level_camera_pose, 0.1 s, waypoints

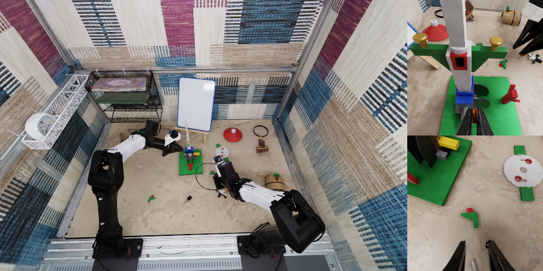R 68 851 415, -27 74 61, 91 -1 41, 24. L -131 789 539, 87 48 4, 7 -5 -100, 7. Camera 902, -1 78 62, 100 1 0
R517713354473574561591499541024 L467697385587548504507495400007

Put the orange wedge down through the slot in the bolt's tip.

R518714354471576558589500546024 L466700387586551506508498400000
